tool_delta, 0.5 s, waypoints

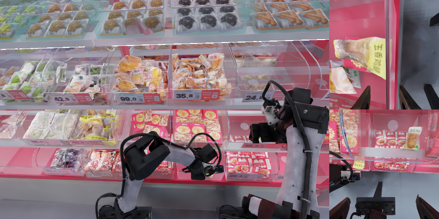R 335 540 418, 1 89 46, 100 0 -2, 92. L 128 856 460, 22 94 27, -7 29 -96, 39. Camera 750, -4 67 74, 100 6 0

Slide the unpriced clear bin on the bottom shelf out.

L500559469484501495486
